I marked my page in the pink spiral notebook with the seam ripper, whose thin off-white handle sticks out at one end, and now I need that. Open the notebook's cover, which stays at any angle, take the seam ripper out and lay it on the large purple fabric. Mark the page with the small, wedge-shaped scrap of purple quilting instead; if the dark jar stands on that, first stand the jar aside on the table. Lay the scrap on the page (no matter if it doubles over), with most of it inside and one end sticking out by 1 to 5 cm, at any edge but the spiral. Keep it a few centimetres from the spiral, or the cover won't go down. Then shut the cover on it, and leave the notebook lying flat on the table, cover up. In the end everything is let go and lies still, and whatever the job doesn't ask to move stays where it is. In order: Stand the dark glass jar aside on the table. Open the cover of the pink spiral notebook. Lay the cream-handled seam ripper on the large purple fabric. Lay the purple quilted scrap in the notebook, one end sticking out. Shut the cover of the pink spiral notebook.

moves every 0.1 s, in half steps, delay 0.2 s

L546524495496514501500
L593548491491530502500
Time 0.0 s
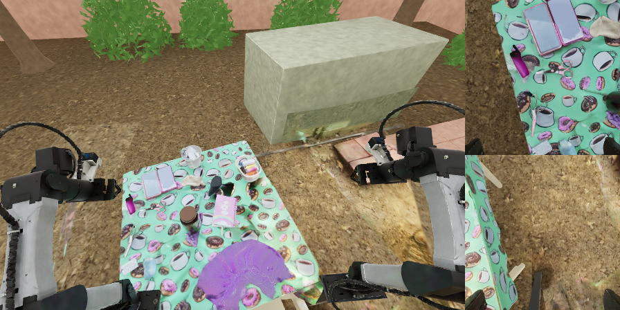C548 R610641347497588547600501506093 L388641336498588548600499507093

L631564488489540502500
L634558489495542503500
L627554494499538504500
L627556498499536504500
L628556500499536504500
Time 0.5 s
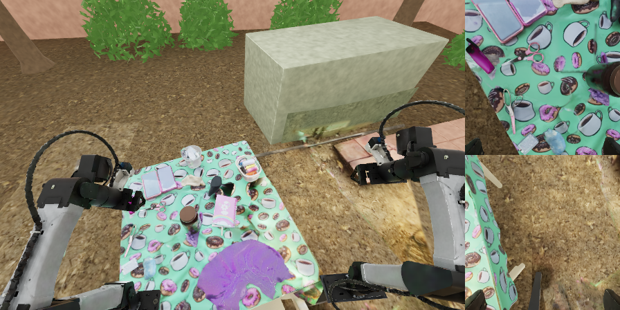C548 R610641347497588547600501506093 L410653333509592537598498481093

L628558502497534504500
L631562505495534503500
L633566505495536503500
L590544509500522500500
L545518511504508499500
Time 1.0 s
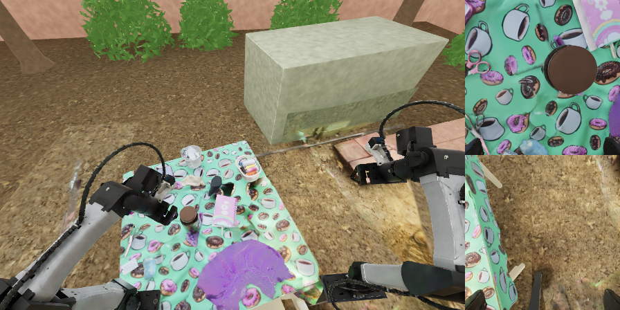C548 R610641347497588547600501506093 L437667329516595527588499452093

L511498514507498497500
L502494511504496499500
L500496508
L498496508
L499496506
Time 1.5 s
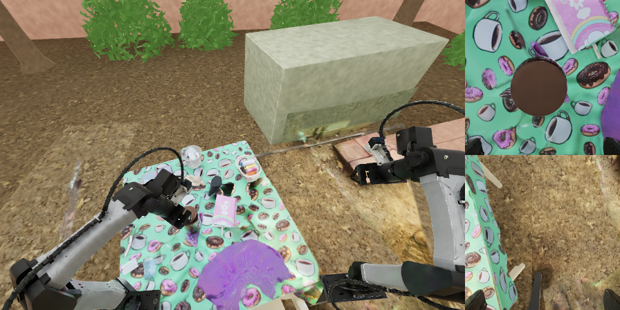C548 R610641347497588547600501506093 L446671329518595524584498445093

L499496506
L499496504
L501496504
L502496502
L502496502
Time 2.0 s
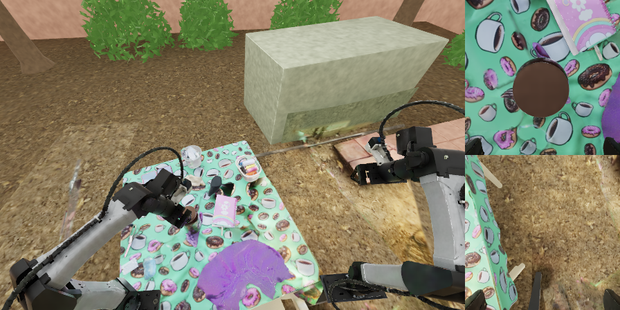C548 R610641347497588547600501506093 L446671330518595525584499446093

L502496502
hold
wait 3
L508530512
L516558521
L519578526
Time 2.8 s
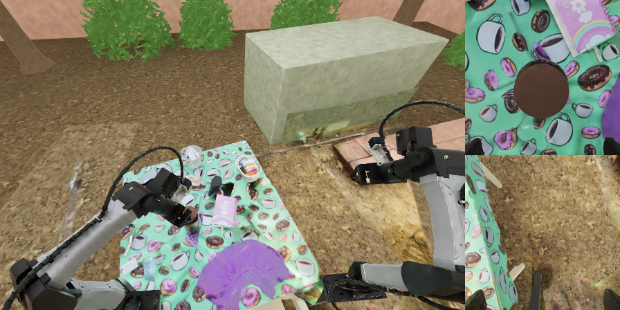C548 R610641347497588547600501506093 L446671330518595526584499446093

L518586524
L516570521
L514558521
L510538512
L505526505
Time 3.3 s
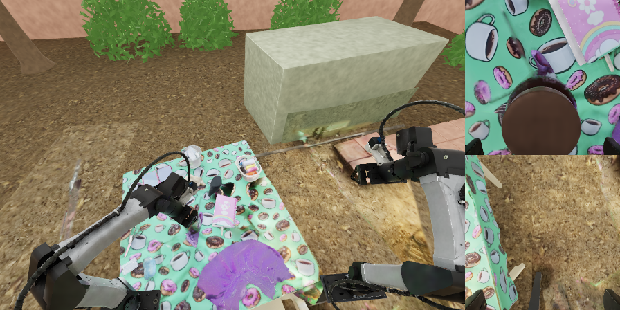C548 R610641347497588547600501506093 L449683335517595525584499446093

L502516500
L499516496
L496516491498500502481
L496518489498500502481
L496514491498500502490
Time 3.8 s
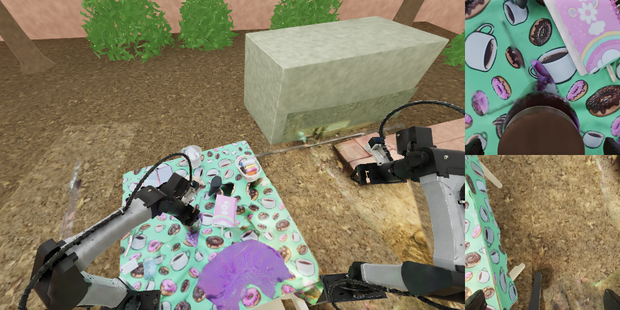C548 R610641347497588547600501506093 L451685337519594527584499446085

L497506495
hold
hold
L500498498500500500476
L500498498500500500476
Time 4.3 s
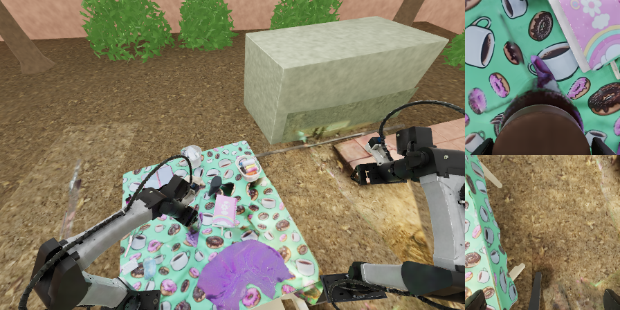C548 R610641347497588547600501506093 L450687336518595526584499446075

L500498498500500500487
L500498498500500500488
L500498498500500500488
hold
L498484500
L498472500
L498460500
L500448498
L505450505
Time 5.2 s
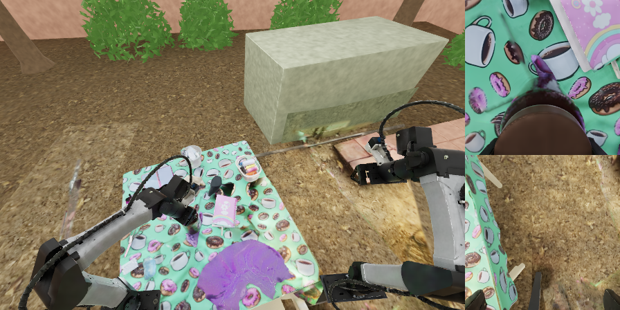C548 R610641347497588547600501506093 L450687335517595525585499447065

L510454514507502493490
L511464516509500494490
L511468514509502494490
L513466517509502494490
L513466517509502494490
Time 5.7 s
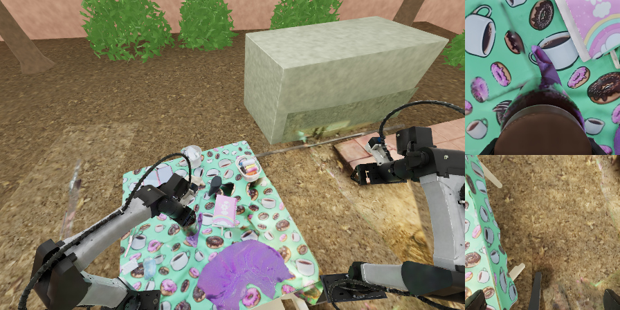C548 R610641347497588547600501506093 L448685333515596522585499447065

L513470517509502494490
L510478512507502495490
L505490505
L504494503
L504494503
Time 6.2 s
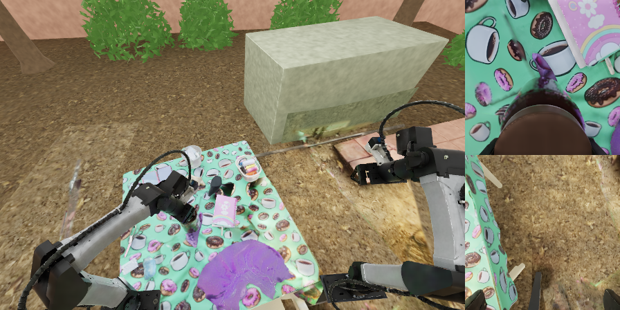C548 R610641347497588547600501506093 L449682335516595525585499447065

L504494503
L503494505
L502496502
hold
hold
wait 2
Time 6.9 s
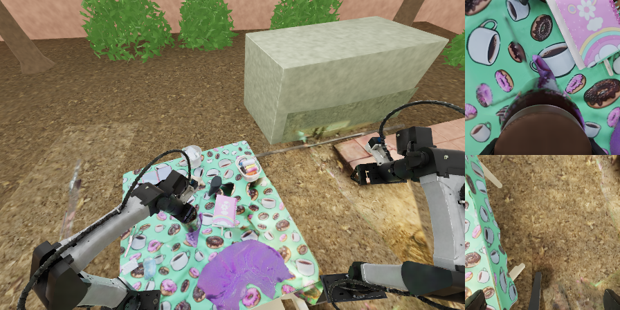C548 R610641347497588547600501506093 L450681336517595526585499447065

hold
L464502487500488500490
L426502472500476500490
L393504455498466500490
L376512446496460501490
L377520442491458504490
L379526440489460506490
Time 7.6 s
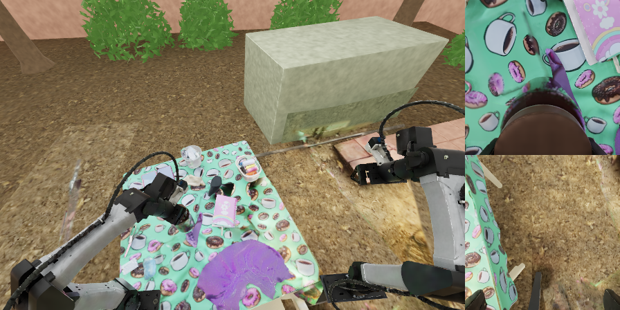C548 R610641347497588547600501506093 L437677332517593533590499457065

L381528439487460506490
L383528439487460504490
L410544448485470503490
L439562456485482503490
L473570470483494503490
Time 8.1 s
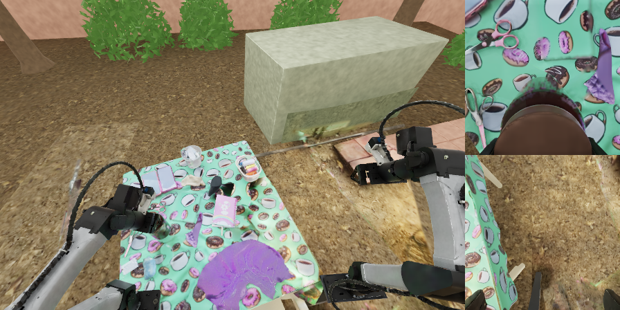C548 R610641347497588547600501506093 L414677324507592538599499485065

L492566480485500501490
L499542496492502498490
L502526502
L502520502
L502520498
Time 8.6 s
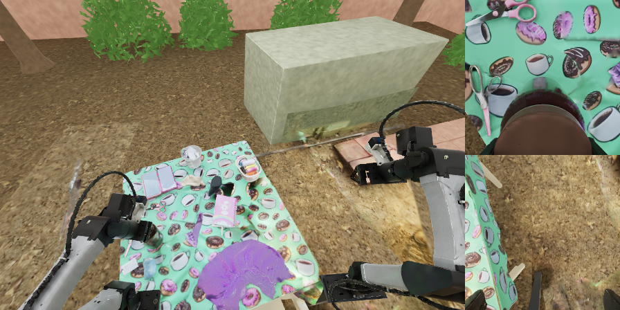C548 R610641347497588547600501506093 L410685320504594533599500487065

L501522494494500499530
L502522492492500498530
L500522490492498500521
L499526484487498502500
L498524481487498502500
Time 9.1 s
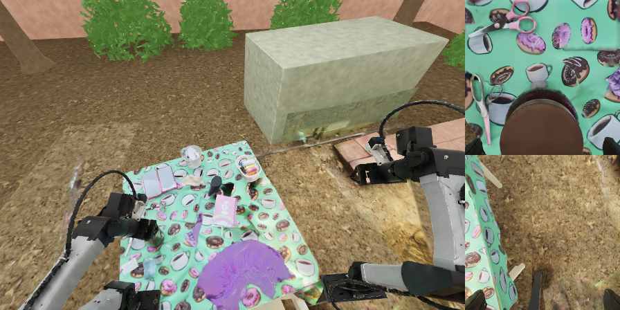C548 R610641347497588547600501506093 L411684323506593537599499486093

L497516485489498502500
L496478477492498500500
L496442467494500501500
L516420483492500490500
L534412502492502480500
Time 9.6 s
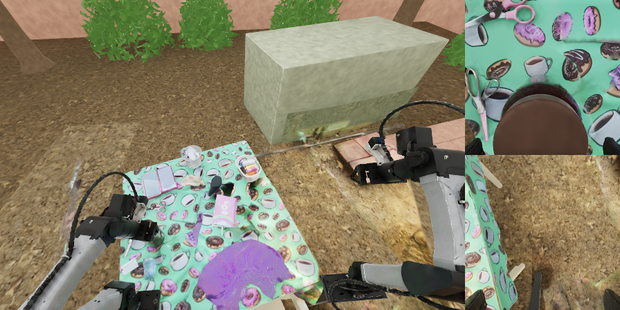C548 R610641347497588547600501506093 L410686320505595532599499486093

L572434530483504462500
L598456549471508448500
L618472565469508439500
L629474572470510433500
L629488570474510432500
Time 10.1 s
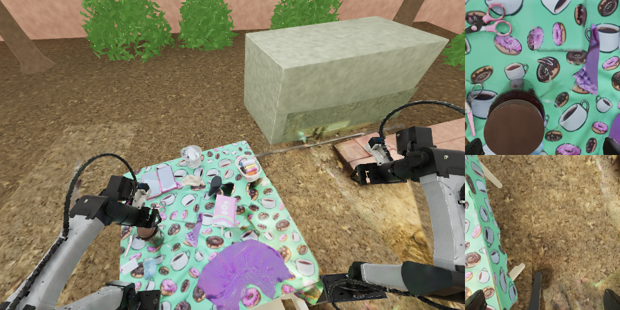C548 R610641347497588547600501506093 L419674327521595523597482486093

L629498572477508430500
L627518571478508433500
L626530577480508433500
L623540581484508434500
L620548584486508434500
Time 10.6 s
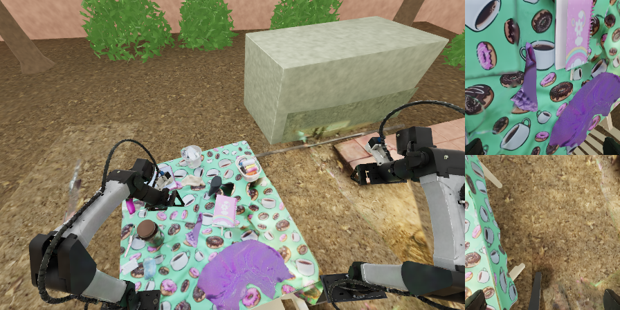C548 R610641347497588547600501506093 L442681342558582501581442492093

L618550584488506435500
L618550586488506435500
L588518564495506450500
L557488542501504465500
L530464522506502477500
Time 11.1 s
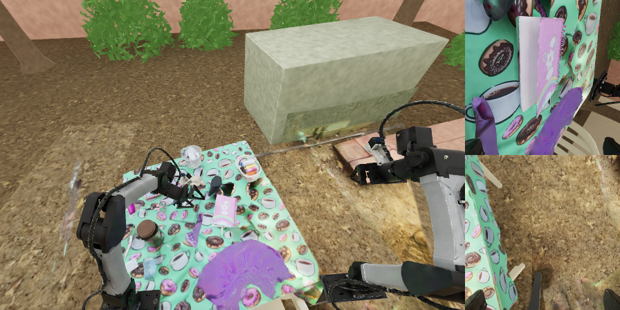C548 R610641347497588547600501506093 L459698354579560490561420500093

L522460514507502483500
L517470509504502489500
L513472505502502490500
L511478504503502494500
L508486502
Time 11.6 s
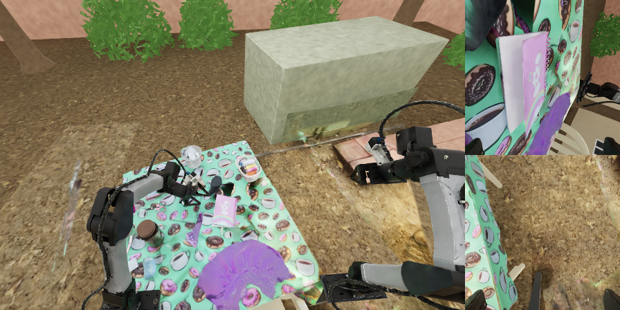C548 R610641347497588547600501506093 L463697358585552490552415499093

L504492499
L502494498
hold
hold
hold
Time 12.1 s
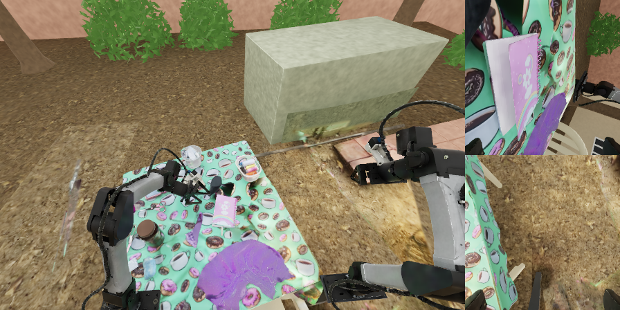C548 R610641347497588547600501506093 L465695358586550490550414498093

hold
hold
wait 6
L517526497
L536548495500502500500
L552562494
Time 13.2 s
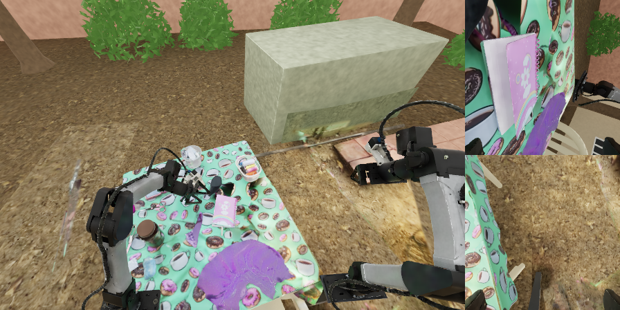C548 R610641347497588547600501506093 L465694358586550490550414498093

L557574491
L558568495
L559562499495496503500
L561552502495496503500
L561546502495496503500
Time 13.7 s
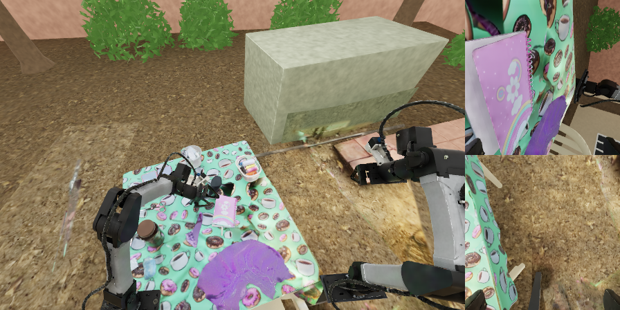C548 R610641347497588547600501506093 L476699355586549488549413495093

L538544505495494505500
L517542509497494506500
L508524512497494504500
L510510510497494504500
L515496509499496504500
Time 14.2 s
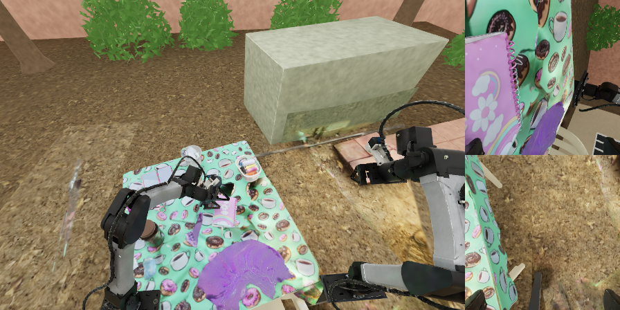C548 R610641347497588547600501506093 L486700354586549487549413496093

L523480508
L529470508
L529466506
L536464503
L542462502
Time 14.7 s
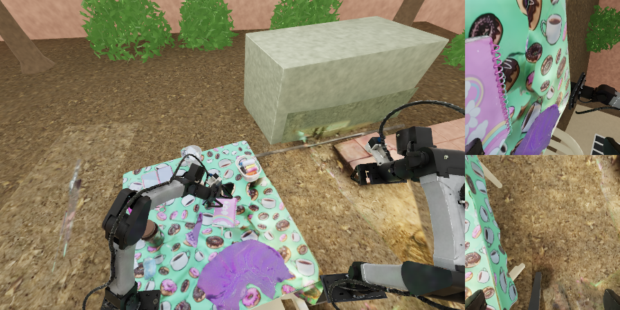C548 R610641347497588547600501506093 L490697354586549487550413497093

L561466500
L576472498
L586490500500494502500
L591508503500494502500
L579536511500492502500
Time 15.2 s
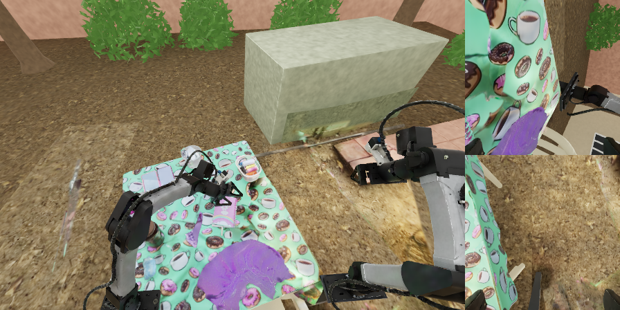C548 R610641347497588547600501506093 L503687351586550486550413496093

L568562515499490504500
L539564520499490506500
L520548524501492504500
L474504532504492501500
L436470535506494501500
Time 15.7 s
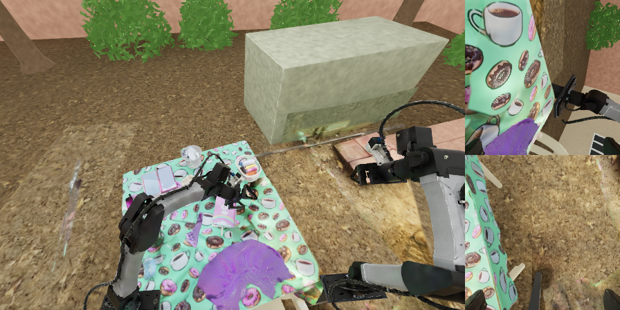C548 R610641347497588547600501506093 L515691349585551485551414498093

L414462522506494511495
L402452512506496520495
L417472486507498536488
L430500470506498552491
L440526460507498569484
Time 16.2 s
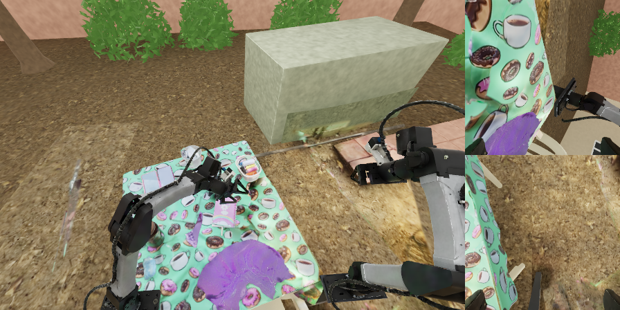C548 R610641347497588547600501506093 L502682352582556490556417499085

L442540454505498578489
L438542451507496583484
L431542454508494587489
L425548457507492589483
L422546461507492591489
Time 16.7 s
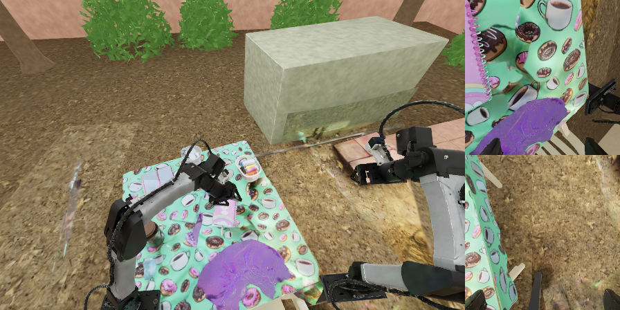C548 R610641347497588547600501506093 L496682343554584492584445496059

L422554463505488593484
L420564462502486594489
L427562476500488575494
L439550490498490553500
L452536505500492533500
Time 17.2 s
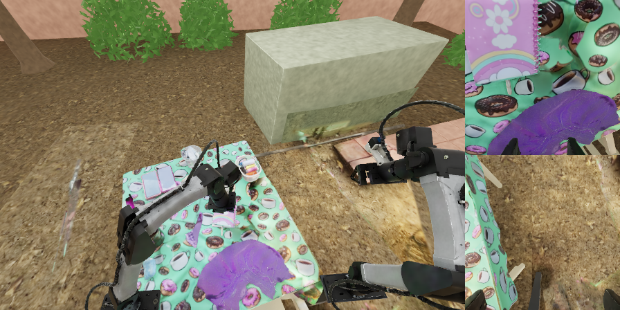C548 R610641347497588547600501506093 L490683334518598498598482494038

L465530512500492522500
L475528512501494518500
L479528512499496516500
L484526511500496512500
L488520508498498508500
